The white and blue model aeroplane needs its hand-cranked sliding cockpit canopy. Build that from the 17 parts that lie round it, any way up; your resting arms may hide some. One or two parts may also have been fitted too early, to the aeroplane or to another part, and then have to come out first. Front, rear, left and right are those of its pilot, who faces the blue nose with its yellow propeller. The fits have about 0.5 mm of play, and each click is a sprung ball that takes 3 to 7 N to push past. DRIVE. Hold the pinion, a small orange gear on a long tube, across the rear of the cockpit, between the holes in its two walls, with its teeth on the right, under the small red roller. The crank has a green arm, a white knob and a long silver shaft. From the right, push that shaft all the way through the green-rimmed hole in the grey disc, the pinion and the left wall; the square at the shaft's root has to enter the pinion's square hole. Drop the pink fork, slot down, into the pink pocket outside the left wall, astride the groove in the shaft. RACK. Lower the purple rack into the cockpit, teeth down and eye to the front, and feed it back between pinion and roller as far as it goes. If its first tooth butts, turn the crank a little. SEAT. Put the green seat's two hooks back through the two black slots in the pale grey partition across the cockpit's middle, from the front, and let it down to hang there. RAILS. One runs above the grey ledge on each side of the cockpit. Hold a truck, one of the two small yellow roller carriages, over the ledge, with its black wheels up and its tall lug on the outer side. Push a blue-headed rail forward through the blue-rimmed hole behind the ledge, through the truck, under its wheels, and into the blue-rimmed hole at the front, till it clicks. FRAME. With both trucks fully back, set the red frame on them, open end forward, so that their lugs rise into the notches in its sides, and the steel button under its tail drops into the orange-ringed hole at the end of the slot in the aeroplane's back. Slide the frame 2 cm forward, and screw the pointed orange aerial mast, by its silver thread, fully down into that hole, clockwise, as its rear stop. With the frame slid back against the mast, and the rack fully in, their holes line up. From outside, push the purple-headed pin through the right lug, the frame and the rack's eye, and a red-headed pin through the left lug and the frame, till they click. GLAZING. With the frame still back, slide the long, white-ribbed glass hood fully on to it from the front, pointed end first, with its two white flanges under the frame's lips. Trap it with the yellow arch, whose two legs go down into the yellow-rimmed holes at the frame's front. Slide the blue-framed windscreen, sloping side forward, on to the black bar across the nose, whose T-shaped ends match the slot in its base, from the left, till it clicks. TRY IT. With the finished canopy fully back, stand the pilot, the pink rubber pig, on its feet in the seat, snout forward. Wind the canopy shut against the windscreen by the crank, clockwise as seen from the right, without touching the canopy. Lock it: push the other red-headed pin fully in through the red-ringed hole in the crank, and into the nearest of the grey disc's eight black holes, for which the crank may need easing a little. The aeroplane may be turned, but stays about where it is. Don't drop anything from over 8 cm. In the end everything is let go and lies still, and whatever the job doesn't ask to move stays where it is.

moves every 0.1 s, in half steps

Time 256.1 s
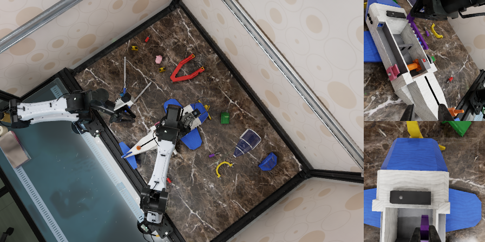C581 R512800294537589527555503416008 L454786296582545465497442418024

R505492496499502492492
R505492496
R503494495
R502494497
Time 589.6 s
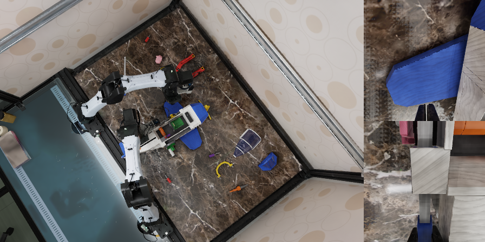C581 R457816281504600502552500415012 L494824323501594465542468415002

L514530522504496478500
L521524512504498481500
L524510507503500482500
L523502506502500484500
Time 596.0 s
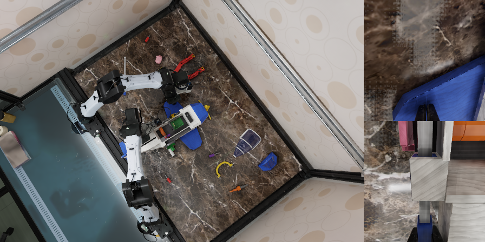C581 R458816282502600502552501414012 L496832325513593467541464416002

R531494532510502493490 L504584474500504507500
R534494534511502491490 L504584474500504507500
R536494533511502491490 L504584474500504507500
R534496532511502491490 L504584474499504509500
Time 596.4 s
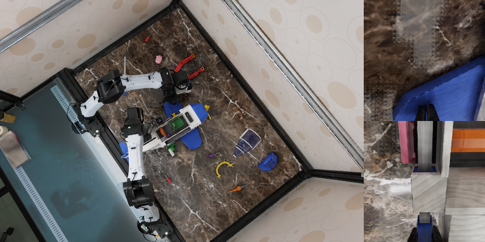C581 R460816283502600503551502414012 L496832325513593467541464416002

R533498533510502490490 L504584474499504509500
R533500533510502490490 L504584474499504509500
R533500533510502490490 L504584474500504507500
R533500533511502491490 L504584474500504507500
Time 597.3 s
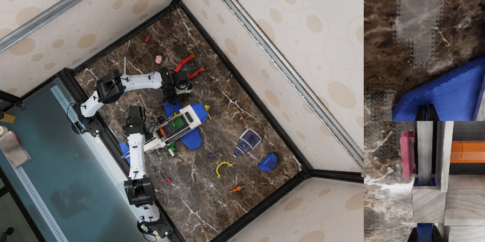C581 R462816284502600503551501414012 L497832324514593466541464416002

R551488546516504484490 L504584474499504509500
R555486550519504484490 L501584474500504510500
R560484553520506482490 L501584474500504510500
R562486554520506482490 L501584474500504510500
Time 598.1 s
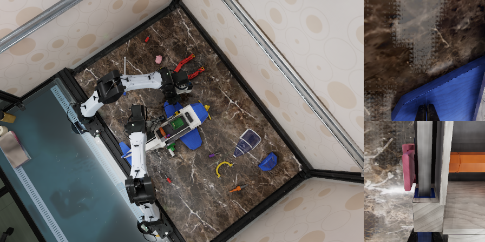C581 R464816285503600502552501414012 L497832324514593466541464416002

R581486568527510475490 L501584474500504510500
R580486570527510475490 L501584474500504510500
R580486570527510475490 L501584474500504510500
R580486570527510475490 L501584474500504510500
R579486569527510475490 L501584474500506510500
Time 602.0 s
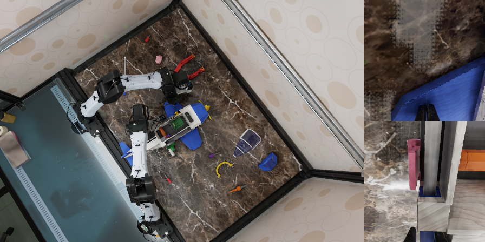C581 R463816285498600502554503416017 L497832324514593466541464416002

L499584474500506510500
L499584474500506510500
L499584474500504510500
R504500501 L500584473499504512500
R504500501 L500584473499504512500
R504502501 L499584474500504510500
R504502501 L499584474500504510500
R504504501 L500584473500504510500
R504504501 L500584473499504512500
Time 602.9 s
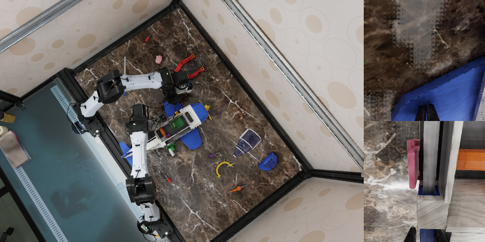C581 R463816285498600502553502415017 L497832324514593466541464416002

R504504501 L499584474500506510500
R504504501 L500584473500506510500
R504504501 L499584474500504510500
R504504501 L499584474499504512500
L500584473499504512500
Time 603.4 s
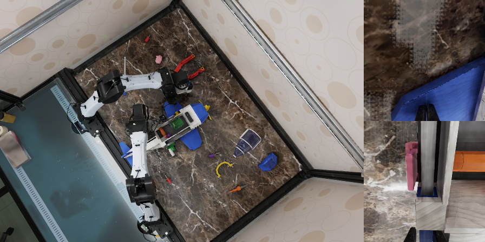C581 R463816286499600502552502415017 L497832324514593466541464416002

L500584473500504510500
L499584474499504512500
L499584474499504512500
L500584473500506510500
R498492499 L500584473500504510500
R498484499 L499584474499504512500
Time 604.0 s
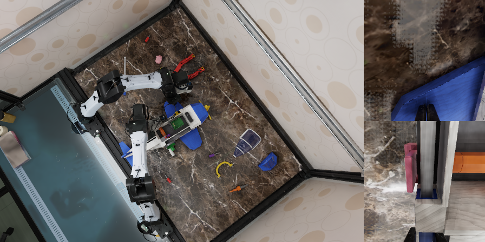C581 R464816286500600502552501415017 L497832324514593466541464416002

R498466499 L499584474499504512500
R500452497 L500584473500504510500
R501446496 L500584473500504510500
R500446493 L499584474500504510500
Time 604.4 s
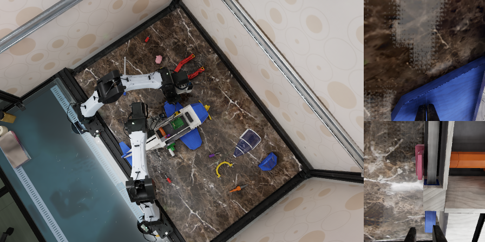C581 R463809287500600503552503415017 L497832324514593466541464416002

R500458486 L499584474500506510500
R502468484 L499584474500506510500
R500482486 L499584474500504510500
R500488490 L499584474499504512500
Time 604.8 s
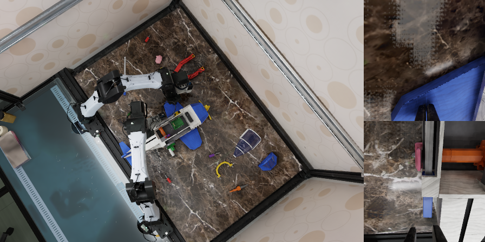C581 R464804286500600502552502415017 L497832324514593466541464416002

R500496493 L500584473500504510500
R499498494 L500584473499504512500
R498498496 L499584474499504512500
R500498497 L499584474500504510500
R500498497 L499584474500504510500
R500498497 L500584473500504510500
R500498497 L500584473500506510500
L499584474500506510500
R500498497 L499584474500504510500
L500584473500504510500
L499584474499504512500
L499584474499504512500
L499584474500504510500
L500584473500504510500
L500584473499504512500
L499584474500506510500
R500480497 L500566480500504510500
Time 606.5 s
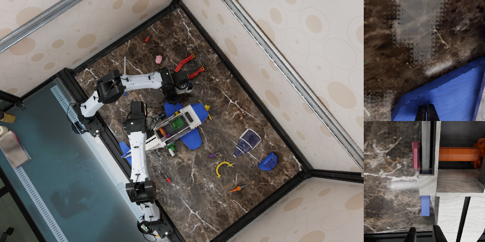C581 R464804285500600501552501415017 L497832324514593466541464416002

R500464497 L500550486499504509500
R528440495506498502500 L499514492500504507500
R556428494510498503500 L500478497498504506500
R597430478513496502500 L501436498498504506500
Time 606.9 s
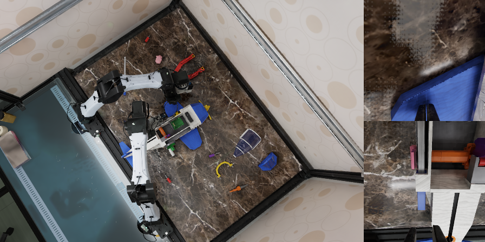C581 R468798285500600502552502414017 L498830325514593466540464416002

R627424470519494501500 L502402497
R636424457524490500500 L495424494498502506500
R631434448524486497500 L485454490497502508500
R620446443523482495500 L481484489497502510500
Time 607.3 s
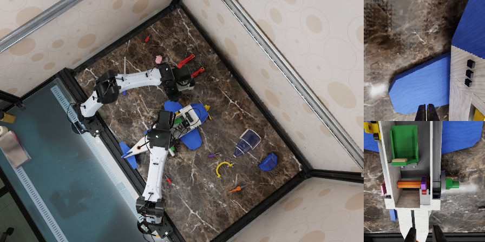C581 R492787276501599510550508414017 L499819325514593466540463416002

R614452444525480493500 L488496489499502509500
R610456436527480490500 L496496492
R609454430528480485500 L499496494
R602456420528480481500 L502498497
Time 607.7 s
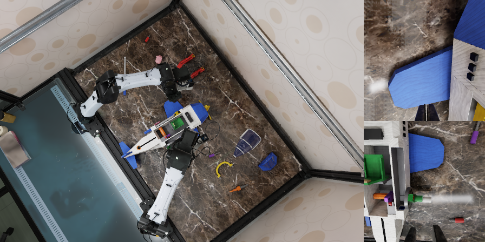C581 R511782262505598519552513416017 L497819324512593466541464416002

R595456416527480475500 L502496497
R586462407525480471500 L502496497
R582462403523480467500 L502498497
R573468398520478462500 L502498497
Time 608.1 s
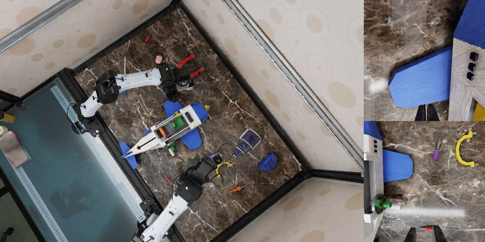C581 R525777242517595527555514418017 L497819324512593466541464416002

R567470393516478457500 L502498497
R553478402511478457500 L502498497
R542480414508480459500 L502498497
R531482443506480465500
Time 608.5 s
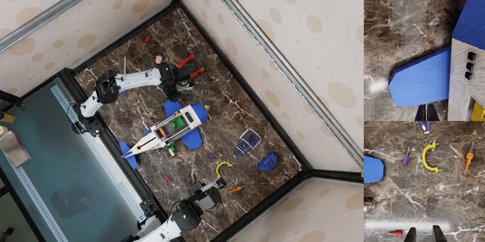C581 R532775222532590529559505419017 L498818325513593466541464416002

R526486464504482471500
R520486492506484477500 L500506497
R517488507506486485500 L500508497
R514488515508488489500 L500508497
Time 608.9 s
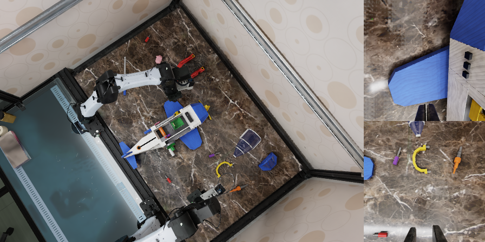C581 R533775217537588530563500422017 L498817325513593466541464416002

R514488515509492491500 L500508497
R512488514509494491500 L500510497
R512488514509494491500 L500510497
R511488515509496491500 L501510498
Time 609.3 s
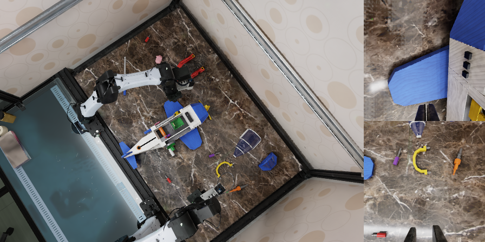C581 R533775217537588530564499423017 L498817325513593466541464416002

R511490515507496493500 L501510498
R511490515507496493500 L501510498
R510490514507496493500 L498510499
R511490513507496493500 L498512499
R511490513507496493500 L498510499
R511490513507496493500 L498510499
R511490515507496493500 L498510499
R510490514507496493500 L498510499
R508490513507496493500 L498510499
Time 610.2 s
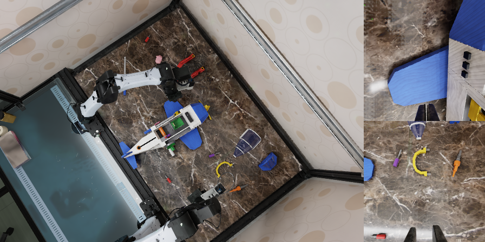C581 R534774217538587531564499423017 L498817324513593466540464416002

R506492512506496495500 L498510499
R506492512506496495500 L500510500
R506492512508496496500 L500510500
R506492512508496496500 L499510502
R505492511506496495500 L499508502
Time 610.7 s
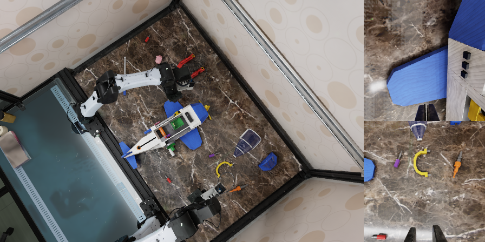C581 R534774218538587531564500423017 L498817324512593466540464416002

R506494509506498495500 L499508502
R506494509505498496500 L499508502
R506492509505498496500 L499508502
R506492509506498495500 L499508502
R506492509506498495500 L499508502
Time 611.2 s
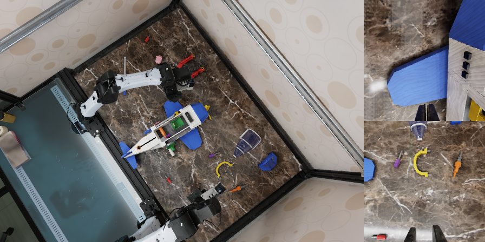C581 R534775218538587532564500423017 L498817324512593466540464416002

R506492509506498495500 L499508502
R506492509505498496500 L500504500
R506492509505498496500
R505492506505498496500
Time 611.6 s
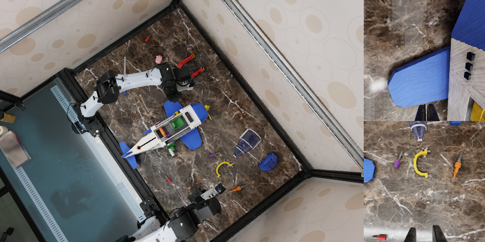C581 R534774218538587532564500424017 L498818324512593466541464416002

R505492506505498496500
R505492506505498496500 L509488494508506496500
R505492506505498496500 L518476488516514492500
R505494506 L536448474533528482500
R504494505 L554422465547538475500
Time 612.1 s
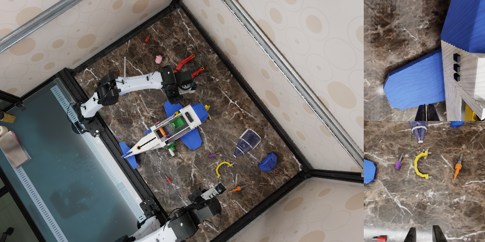C581 R535774219539586533565500424017 L501816321512596473532471410002

R502496504 L560406457561548467500
R502496504 L561396455568552463500
R502496504 L532430476551536473500
R502496504 L513452492531520478500
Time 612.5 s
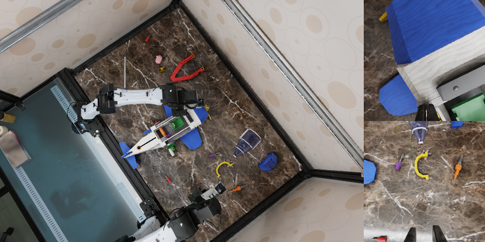C581 R535774219539586533565500424017 L507809310517598494504493400002

R502498501 L503466510516506482500
R503496502 L498476520510498485500
R502498504 L506470519506496485500
R502498504 L510464517504496484500
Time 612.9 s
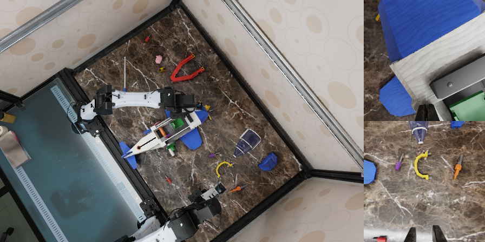C581 R535774219539586533565500424017 L506810310518598498502498400002

R502498504 L511462515503496485500
R500498503 L510462514502496487500
R500498503 L508462513502498487500
R500498503 L508462513502498487500
R500498503 L508462513502498487500
R502498504 L508462513502496487500
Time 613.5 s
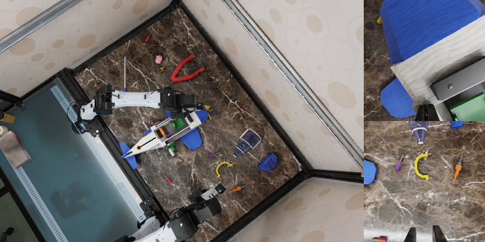C581 R535774219539586534565500424017 L506810310519598498502498400002

L508462513502496487500
L505466513503496490500
L503472512501496491500
L503478512500496493500
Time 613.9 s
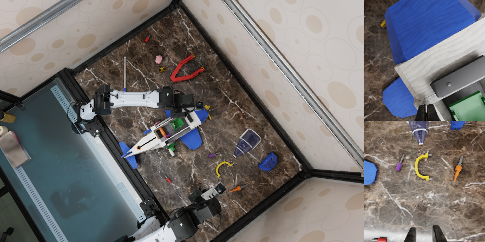C581 R535774219539585534565500424017 L507808310521598499502498400002

L502478511500496493500
L502478511500496493500
L503478510500496493500
L503478510500498493500
L503478510500498493500
L503478510500498493500
L503476510500496493500
L503478510500496493500
L503478510500498493500
L503482507502498494500
L503484507
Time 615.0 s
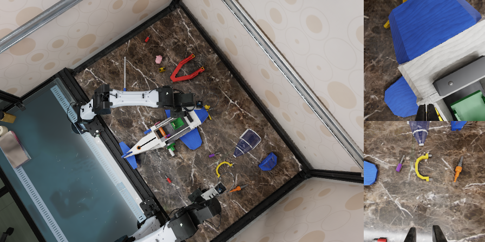C581 R535773219539585534565501424017 L507808311522598499502499400002

L503484507
L503484507
L501484506
L501484506
L501484506
L501484506
L501484506
L504486505
L504492505
L502498504
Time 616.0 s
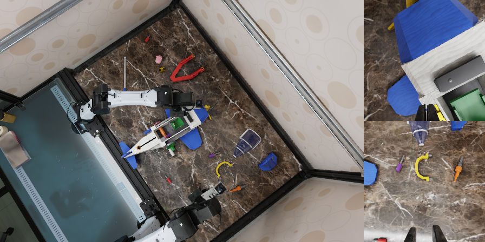C581 R535774219539585534565501424017 L507805311524597500502499400002

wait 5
L501502496
L501502491
L501504491
L499508492
L497512490
L494516488
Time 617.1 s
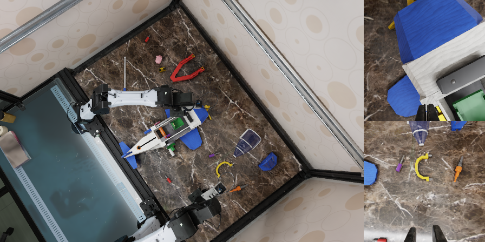C581 R535774219539585534565501424017 L507807312523597500503500400002

L497510488
L497508488497500498500
L497506488
L495508487
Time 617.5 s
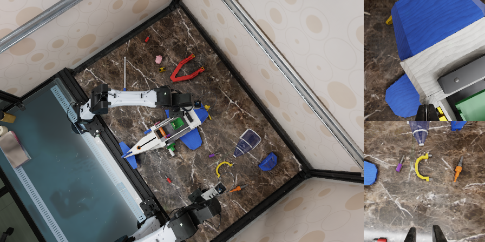C581 R535774219539585534565501424017 L505809312523597500503500400002

L493504483
L491502481
L491498479
L489498477
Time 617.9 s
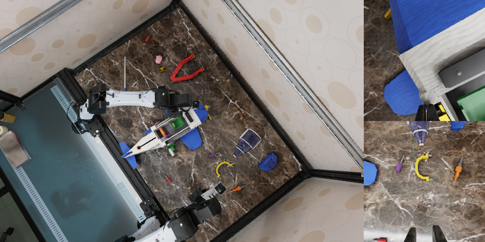C581 R535774219539585534565501424017 L503810311523597500503499400002

L489498475
L487500473
L489502475
L487502476
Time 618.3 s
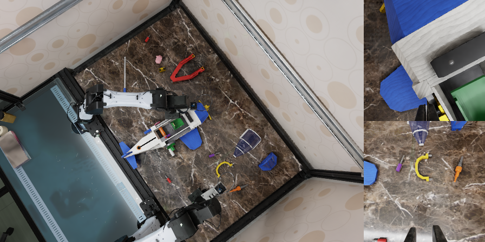C581 R535774219539585534565501424017 L501810310524597500503499400002

L487502476
L487500476
L487500476
L487500476
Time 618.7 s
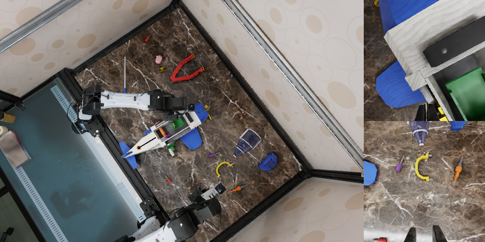C581 R535774219539585534565501424017 L499810308524597500503499400002

L486500478
L486500478
L486500478
L485500480
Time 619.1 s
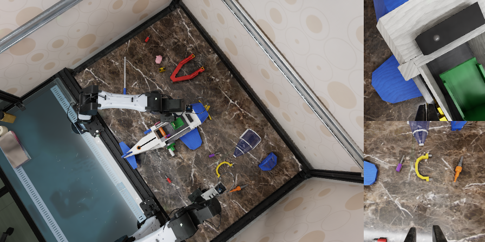C581 R535774219539585534565501424017 L496810306524597499503499400002

L485500480
L485502480
L485502480
L486502478
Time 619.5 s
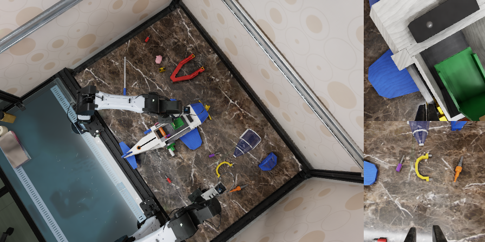C581 R535774219539585534565501424017 L494810305524597499503499400002

L485502480
L485500480
L485500480
L487500481
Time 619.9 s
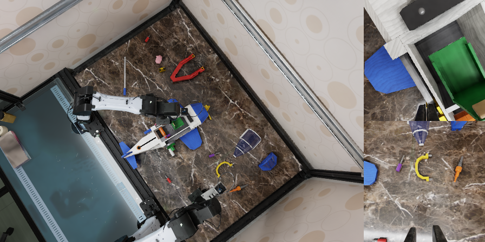C581 R535774219539585534565501424017 L491810303524597499503499400002

L485502480
L484504481
L484504481
L484502481
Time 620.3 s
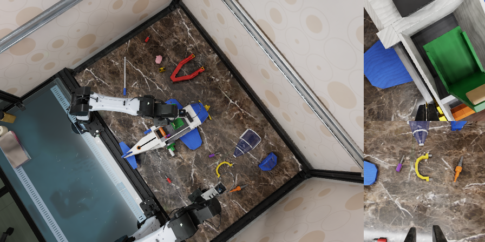C581 R535774219539585534565501424017 L489810301524597499503499400002

L485502480
L485502480
L484504481
L484504481
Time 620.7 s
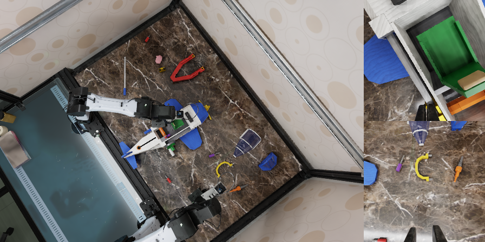C581 R535774219539585534565501424017 L486810300525597499503499400002

L484504481
L484502481
L484502481
L484504481
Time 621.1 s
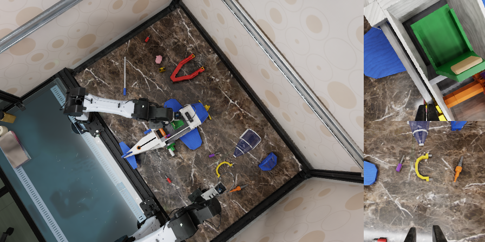C581 R535774219539585534565501424017 L484809298525597499503499400002

L484504481
L484504481
L489504485
L490504486
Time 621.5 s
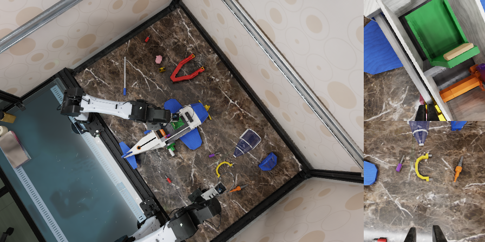C581 R535774219539585534565501424017 L482809297525597499503499400002

L492506487
L491506491
L492506494500498503500
L492508494
